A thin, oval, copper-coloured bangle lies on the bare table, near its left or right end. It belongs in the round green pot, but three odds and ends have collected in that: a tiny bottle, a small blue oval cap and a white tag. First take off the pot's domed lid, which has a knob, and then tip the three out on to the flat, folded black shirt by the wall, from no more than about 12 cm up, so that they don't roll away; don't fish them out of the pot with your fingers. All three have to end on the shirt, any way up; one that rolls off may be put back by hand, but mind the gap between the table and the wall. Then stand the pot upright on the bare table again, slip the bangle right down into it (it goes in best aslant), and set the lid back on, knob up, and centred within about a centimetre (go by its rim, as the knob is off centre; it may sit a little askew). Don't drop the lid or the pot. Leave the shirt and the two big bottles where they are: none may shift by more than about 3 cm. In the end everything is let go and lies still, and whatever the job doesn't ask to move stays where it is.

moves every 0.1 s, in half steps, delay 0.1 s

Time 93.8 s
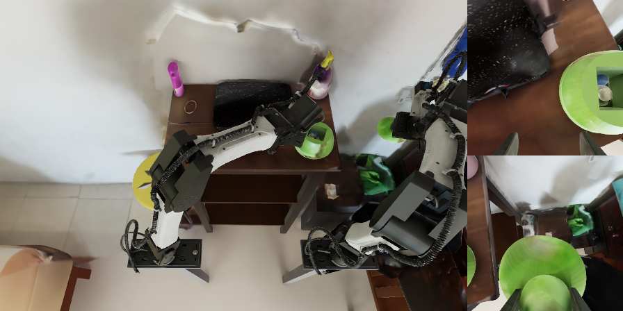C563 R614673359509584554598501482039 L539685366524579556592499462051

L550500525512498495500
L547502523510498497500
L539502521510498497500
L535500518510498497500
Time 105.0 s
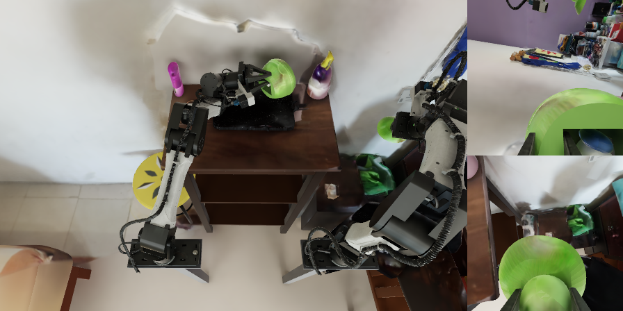C563 R614673359509584554598501482039 L526670407598483490516598493022

L500494506540494495490
L501494508536494494490
L503494508534494494490
L503492510528494494490
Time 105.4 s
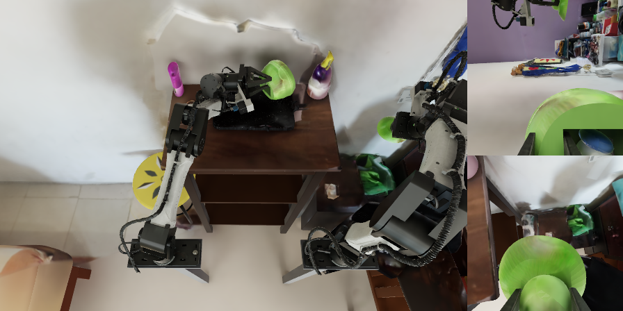C563 R614673359509584554598501482039 L526672405598487485514598511022

L503488514521492491490
L503486518511492491490
L503484520505490490490
L503482522503490490490
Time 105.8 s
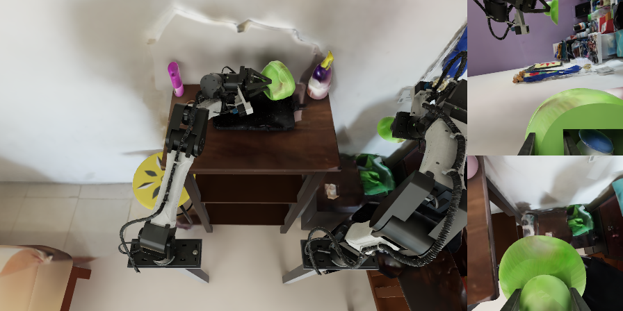C563 R614673359509584554598501482039 L526673404598489483514597519022

L503482522501490490490
L501482522499490490490
L501482522497490492490
L501484522495492492490
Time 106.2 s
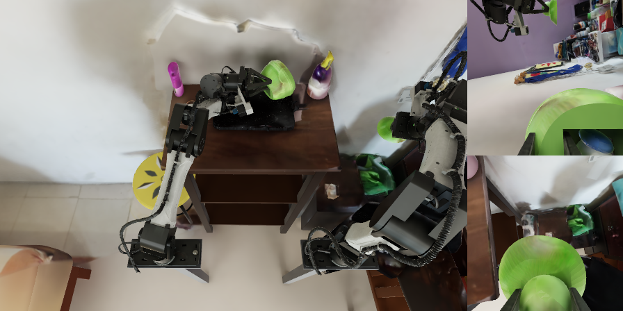C563 R614673359509584554598501482039 L526672404598489483515596523022

L503488518495492492490
L501490514494494494490
L501496508494496498490
L500500504
